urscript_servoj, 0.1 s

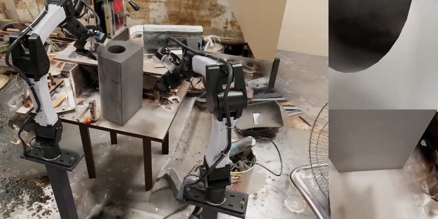R joints 31 88 72 -30 -31 -34, 310 -25 217, 25 75 -61, 96 -25 8, 82. L joints 5 89 103 -77 27 105, 349 262 296, 44 -42 -80, -83 16 -54, 82. Camera -707 -382 845, 77 27 -57, 33 -95 0
servoj([0.5352, 1.5273, 1.2486, -0.5250, -0.5395, -0.5894]) # right
rq_move(26) # right
servoj([0.0817, 1.5611, 1.7930, -1.3425, 0.4786, 1.8389]) # left
rq_move(28) # left

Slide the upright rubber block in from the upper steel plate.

rq_move(27) # right
servoj([0.1130, 1.5779, 1.7726, -1.3449, 0.5903, 1.8962]) # left
rq_move(29) # left
